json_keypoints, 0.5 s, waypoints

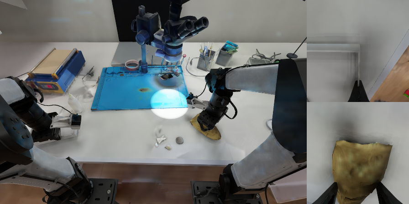R 251 -219 29, 0 -1 -100, 72 -69 0, 63. L 167 370 48, 0 0 -100, -96 -29 0, 1. Camera -83 -6 549, 66 3 -75, 3 -100 -1
{"right": {"points": [251.5, -217.7, 149.0, 221.3, -190.4, 28.8, 281.1, -247.4, 29.2]}, "left": {"points": [166.7, 369.7, 168.2, 156.5, 366.6, 48.2, 176.8, 372.7, 48.2]}}

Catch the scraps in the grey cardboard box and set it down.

{"right": {"points": [254.1, -200.2, 150.8, 228.8, -166.8, 31.0, 276.4, -234.1, 30.6]}, "left": {"points": [149.3, 291.6, 175.8, 139.3, 289.2, 55.8, 159.2, 294.0, 55.8]}}
